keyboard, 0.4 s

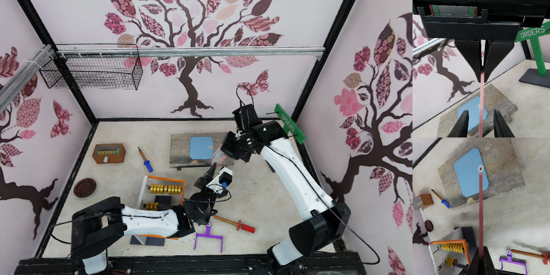R 76 621 452, -37 85 36, 84 48 -27, 4. L 43 647 400, 32 -6 94, 85 45 -26, 29. Camera 889, 0 77 64, 100 0 0

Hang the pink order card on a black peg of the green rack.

R> d17 f3 w18 i3 q2 l3 x4 L> d25 f6 w44 k2 e1 j2
